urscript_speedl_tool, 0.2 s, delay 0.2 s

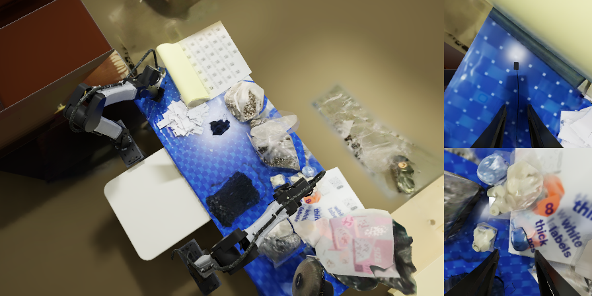R 271 1193 91, 28 94 17, 50 1 -87, 56. L -295 1242 564, 15 93 34, 91 0 -41, 33. Camera 1256, 0 97 24, 100 0 0

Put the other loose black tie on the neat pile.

speedl(in_tool([0.000, 0.000, 0.000, 0.00, 0.00, 0.00]), a=5) # right
rq_move(103) # right
speedl(in_tool([0.001, -0.004, 0.001, 0.00, 0.00, 0.00]), a=5) # left
rq_move(167) # left
